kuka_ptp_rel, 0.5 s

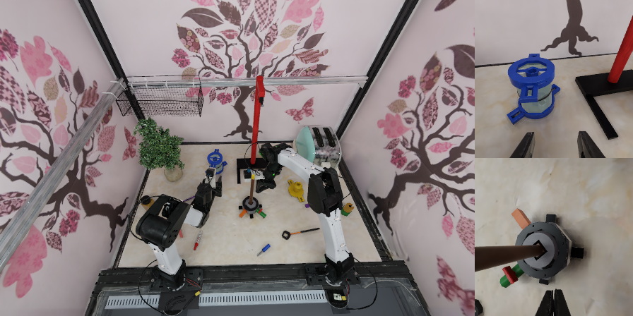R joints 27 130 111 -77 -31 -69, 340 -43 98, -28 43 -86, 96 13 -25, 0. L joints -24 101 28 59 -11 -3, 409 161 112, 95 -21 -23, -21 -98 -1, 38. Camera -127 63 894, 65 -1 -76, -3 -100 -1

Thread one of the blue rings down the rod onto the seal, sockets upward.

R: PTP_REL {A1 0.00, A2 -0.06, A3 -0.10, A4 0.04, A5 0.00, A6 0.00}
L: PTP_REL {A1 3.23, A2 9.25, A3 6.20, A4 2.97, A5 0.73, A6 0.21}
L: GRIP(38.9)
